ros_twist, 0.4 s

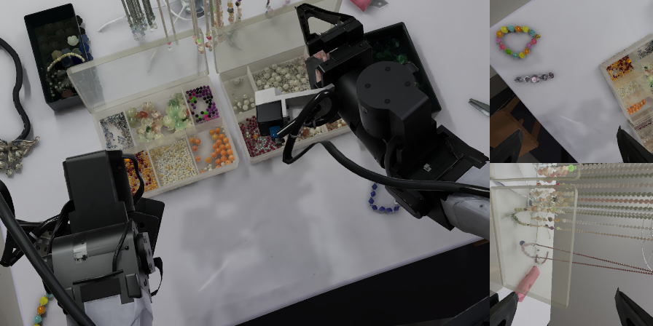R 434 -182 182, 94 -1 -34, 34 0 94, 91. L 323 139 154, 18 3 -98, 72 -68 11, 91. Camera 163 70 1007, 21 -12 -97, -51 -86 0

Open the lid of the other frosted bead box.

right_twist: {linear: {x: -0.101, y: -0.055, z: 0.005}, angular: {x: 0.00, y: 0.30, z: 0.04}}
right_gripper: {position: 0.091}
left_twist: {linear: {x: 0.000, y: 0.000, z: 0.000}, angular: {x: 0.00, y: 0.00, z: 0.00}}
left_gripper: {position: 0.091}
